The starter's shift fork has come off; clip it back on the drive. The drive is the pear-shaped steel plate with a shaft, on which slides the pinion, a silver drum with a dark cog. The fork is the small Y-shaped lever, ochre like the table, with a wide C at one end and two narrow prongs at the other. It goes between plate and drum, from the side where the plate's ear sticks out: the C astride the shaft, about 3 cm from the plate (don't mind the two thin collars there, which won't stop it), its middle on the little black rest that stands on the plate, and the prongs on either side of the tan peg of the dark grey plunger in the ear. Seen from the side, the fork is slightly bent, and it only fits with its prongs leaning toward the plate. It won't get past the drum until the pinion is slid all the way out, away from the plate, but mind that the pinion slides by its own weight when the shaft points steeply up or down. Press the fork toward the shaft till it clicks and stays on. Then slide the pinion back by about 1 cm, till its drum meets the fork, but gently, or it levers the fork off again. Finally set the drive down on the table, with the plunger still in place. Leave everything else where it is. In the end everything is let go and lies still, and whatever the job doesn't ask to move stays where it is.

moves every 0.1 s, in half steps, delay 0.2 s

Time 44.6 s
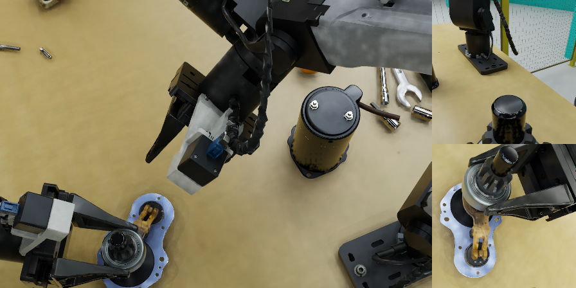C568 R484664310439564453422457545033 L477671290599507486486499401044

L500518520500482507490
L502518521497484508490
L502516521498484509490
L501514518498488506490
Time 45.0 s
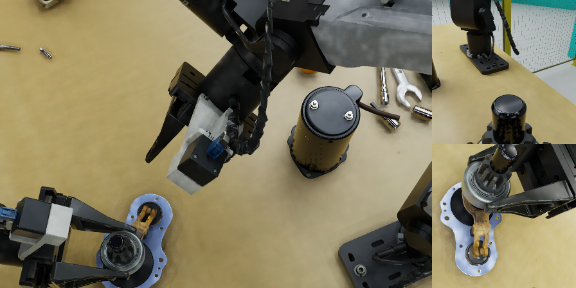C568 R484664310439564453422457545033 L476671290599507488487500401044

L501512516499490504490
L500508513500492503490
L501504508
L501500506
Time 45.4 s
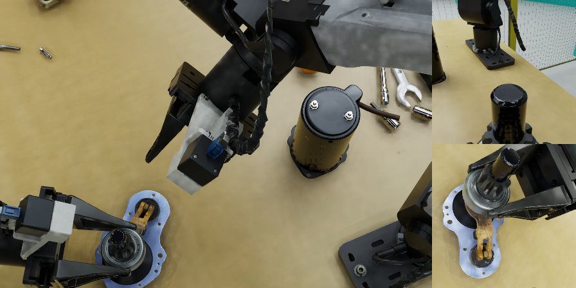C568 R484664310439563453422457545033 L476673291599509491491498400044

hold
hold
L501496496
L501496496
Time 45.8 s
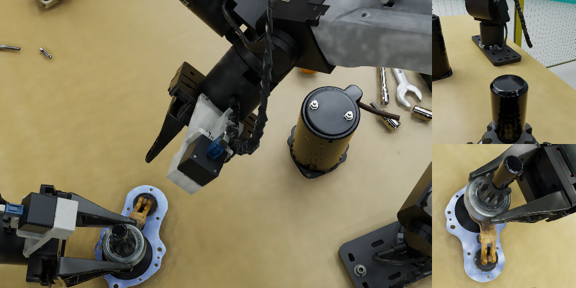C568 R484664310439563453422457545033 L476673292599510494494498400044

L500496497
hold
L500498497500502500517
L501498498500502500517
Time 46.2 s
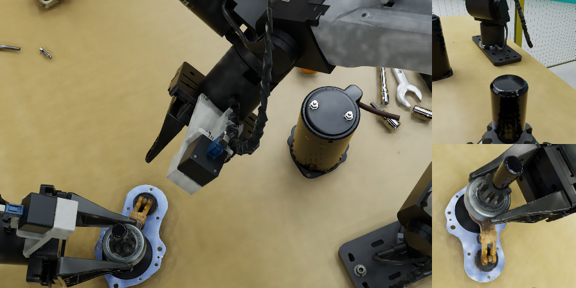C568 R484664310439563453422457545033 L476673293599510495495499400044

L501498498500502500515
hold
hold
hold
